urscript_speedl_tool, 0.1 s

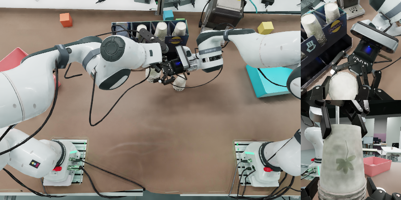R 15 793 408, -96 0 -29, -29 0 96, 87. L 32 702 417, 36 85 39, 74 -1 -67, 51. Camera 1033, 2 95 32, 100 -2 0

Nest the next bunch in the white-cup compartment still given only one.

speedl(in_tool([0.000, 0.000, 0.000, 0.00, 0.00, 0.00]), a=5) # right
rq_move(0) # right
speedl(in_tool([0.037, -0.001, -0.055, -0.01, 0.03, -0.01]), a=5) # left
rq_move(225) # left
